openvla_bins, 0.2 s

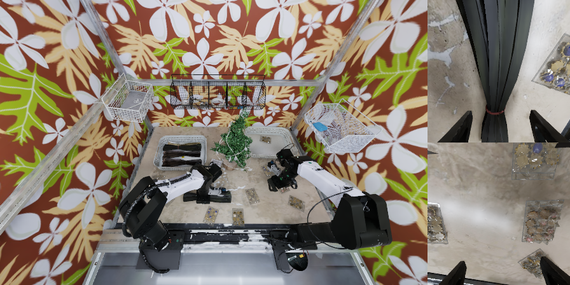R 346 238 739, 0 64 77, 94 -26 22, 85. L -53 294 741, -3 64 77, -1 77 -64, 61. Camera 800, 0 -63 -78

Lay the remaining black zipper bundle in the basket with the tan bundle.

128 128 128 128 128 128 241 128 133 135 129 129 128 173
